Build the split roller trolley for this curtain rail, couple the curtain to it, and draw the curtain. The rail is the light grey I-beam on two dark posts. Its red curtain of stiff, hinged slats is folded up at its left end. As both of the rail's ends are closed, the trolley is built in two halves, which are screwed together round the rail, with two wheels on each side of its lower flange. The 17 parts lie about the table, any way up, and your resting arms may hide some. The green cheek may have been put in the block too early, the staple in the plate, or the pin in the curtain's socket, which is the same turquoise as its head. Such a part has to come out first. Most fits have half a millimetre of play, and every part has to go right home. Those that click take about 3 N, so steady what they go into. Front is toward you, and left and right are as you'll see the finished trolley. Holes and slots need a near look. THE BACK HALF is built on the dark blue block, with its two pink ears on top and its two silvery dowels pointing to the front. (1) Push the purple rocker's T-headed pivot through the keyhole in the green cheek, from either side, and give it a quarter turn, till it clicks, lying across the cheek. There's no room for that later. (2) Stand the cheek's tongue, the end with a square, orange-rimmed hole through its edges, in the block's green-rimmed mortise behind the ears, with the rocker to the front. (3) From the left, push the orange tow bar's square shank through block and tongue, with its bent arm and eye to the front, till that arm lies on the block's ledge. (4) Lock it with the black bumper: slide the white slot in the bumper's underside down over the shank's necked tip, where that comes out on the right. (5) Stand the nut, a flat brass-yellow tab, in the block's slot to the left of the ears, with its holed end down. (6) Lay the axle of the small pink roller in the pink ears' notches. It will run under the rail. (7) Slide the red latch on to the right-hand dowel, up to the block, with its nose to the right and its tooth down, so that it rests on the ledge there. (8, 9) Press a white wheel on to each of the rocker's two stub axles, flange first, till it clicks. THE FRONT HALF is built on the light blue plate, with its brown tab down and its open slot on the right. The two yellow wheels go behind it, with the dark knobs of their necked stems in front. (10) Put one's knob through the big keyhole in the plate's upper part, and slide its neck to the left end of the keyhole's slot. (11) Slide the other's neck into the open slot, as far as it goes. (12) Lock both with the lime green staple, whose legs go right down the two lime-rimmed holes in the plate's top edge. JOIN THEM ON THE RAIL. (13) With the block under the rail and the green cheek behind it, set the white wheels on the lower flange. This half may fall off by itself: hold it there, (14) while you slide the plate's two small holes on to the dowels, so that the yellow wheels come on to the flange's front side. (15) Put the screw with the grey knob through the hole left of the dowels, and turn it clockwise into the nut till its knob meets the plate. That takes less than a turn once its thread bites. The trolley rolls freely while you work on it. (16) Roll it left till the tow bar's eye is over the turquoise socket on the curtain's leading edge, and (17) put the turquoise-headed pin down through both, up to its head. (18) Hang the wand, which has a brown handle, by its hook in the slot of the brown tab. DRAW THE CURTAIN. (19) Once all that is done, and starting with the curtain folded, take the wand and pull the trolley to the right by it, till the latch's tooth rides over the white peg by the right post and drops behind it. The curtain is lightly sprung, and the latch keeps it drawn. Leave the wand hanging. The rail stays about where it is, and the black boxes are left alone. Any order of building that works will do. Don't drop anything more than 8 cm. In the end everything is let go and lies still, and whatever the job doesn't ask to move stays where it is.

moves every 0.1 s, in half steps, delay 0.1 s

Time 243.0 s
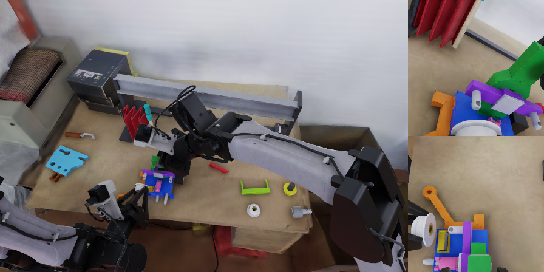C554 R470642329431572509511499599033 L459653316525518595586451486029

R493496507
R495498505
R496498501
hold
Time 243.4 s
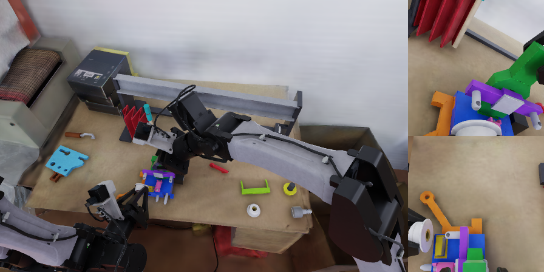C554 R469641330430571510513499599033 L459653316525518595586451486029

hold
hold
R500502498500498500466
R502502498500498500466
